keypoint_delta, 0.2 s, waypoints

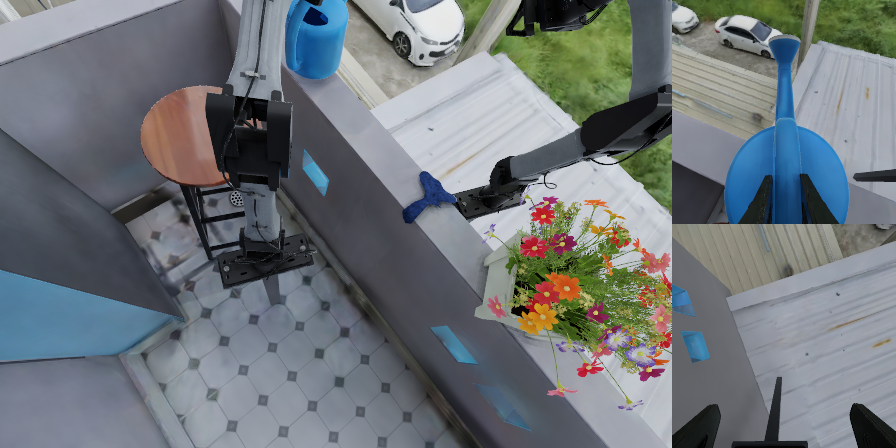R 493 475 651, -13 89 44, 95 0 30, 92. L 28 433 637, 40 61 68, 87 -1 -50, 21. Camera 777, 13 93 34, 99 -14 0

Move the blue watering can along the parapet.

R500500500 L483512533471506514488506497
